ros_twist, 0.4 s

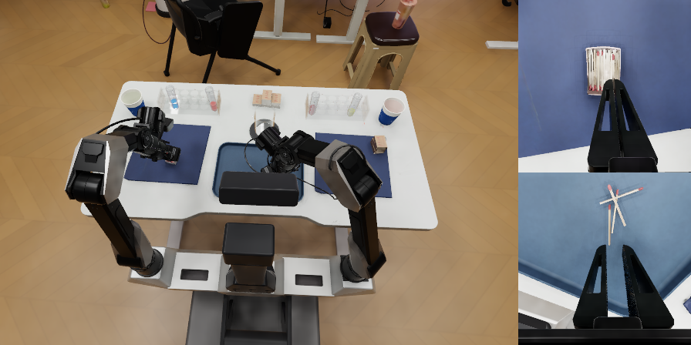R 273 -72 46, 21 12 -97, 46 -89 -1, 14. L 337 286 54, 42 -10 -90, -24 -97 0, 0. Camera -177 -21 909, 47 1 -88, 2 -100 1

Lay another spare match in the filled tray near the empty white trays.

right_twist: {linear: {x: -0.005, y: 0.007, z: -0.050}, angular: {x: 0.00, y: 0.00, z: 0.00}}
right_gripper: {position: 0.015}
left_twist: {linear: {x: 0.003, y: 0.005, z: -0.041}, angular: {x: 0.00, y: 0.01, z: 0.00}}
left_gripper: {position: 0.000}
